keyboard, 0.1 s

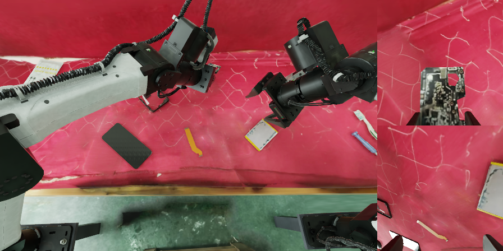R 194 439 253, -35 91 22, 65 41 -64, 78. L 54 441 354, 49 72 50, 82 -18 -54, 42. Camera 554, 1 91 41, 100 -1 0

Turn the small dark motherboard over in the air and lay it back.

R> d8 s4 k3 e1 l4 L> d10 f15 w4 e1 j2 x10
